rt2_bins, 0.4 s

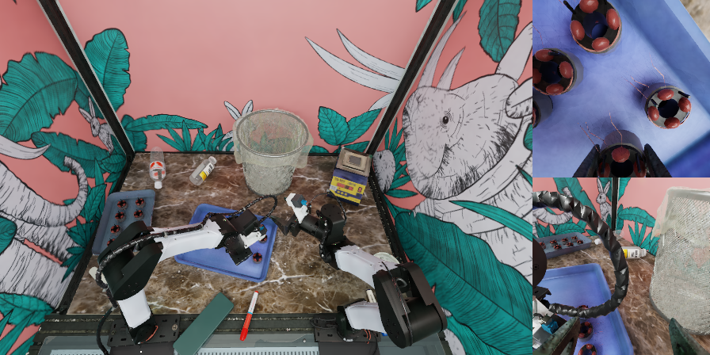R 323 -105 185, 60 78 -17, 80 -60 5, 79. L 228 25 36, 12 -18 -98, -83 -56 0, 35. Camera -125 -23 900, 63 -4 -77, -1 -100 4

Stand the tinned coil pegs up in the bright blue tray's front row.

0 128 128 128 128 128 128 31 128 127 120 128 128 128 192
